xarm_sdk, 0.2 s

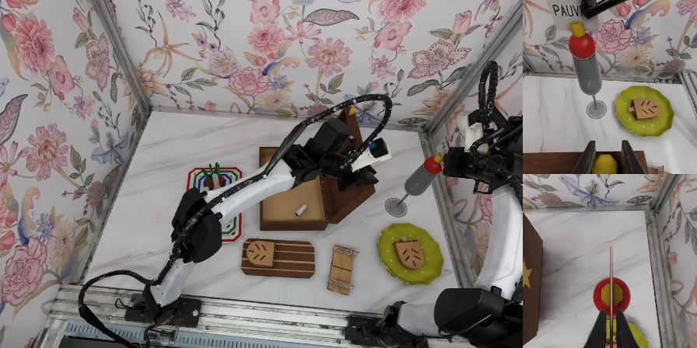R 363 -392 320, 69 1 -72, -1 -100 -2, 8. L 321 -212 277, 9 -90 -42, -100 -9 -1, 22. Camera -101 41 899, 54 4 -84, 9 -100 2
right.set_servo_cartesian([363.4, -391.9, 320.1, -178.5, -43.6, -1.8])
right.set_gripper_position(75)
left.set_servo_cartesian([321.4, -212.2, 276.7, -179.1, -65.1, -85.6])
left.set_gripper_position(201)

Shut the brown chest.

right.set_servo_cartesian([363.4, -391.9, 321.9, -178.6, -43.9, -1.7])
right.set_gripper_position(62)
left.set_servo_cartesian([321.2, -212.2, 276.7, -179.2, -65.1, -85.5])
left.set_gripper_position(143)
